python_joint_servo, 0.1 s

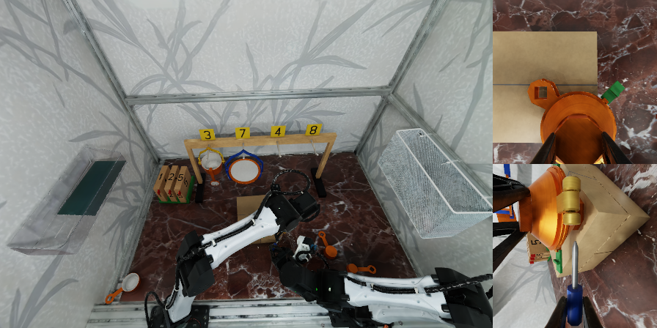R joints 76 68 31 0 39 107, 179 -25 133, 75 45 -49, -34 -37 -86, 12. L joints -60 116 111 -72 -27 -62, 279 -41 171, 48 4 -88, 8 -100 0, 42. Camera -54 50 869, 65 1 -76, -2 -100 -3
right.servo_j([1.329, 1.185, 0.535, 0.000, 0.674, 1.873])
right.gripper.move(0.012)
left.servo_j([-1.053, 2.031, 1.946, -1.257, -0.463, -1.087])
left.gripper.move(0.042)

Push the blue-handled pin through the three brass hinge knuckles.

right.servo_j([1.307, 1.172, 0.530, 0.006, 0.656, 1.856])
right.gripper.move(0.000)
left.gripper.move(0.000)
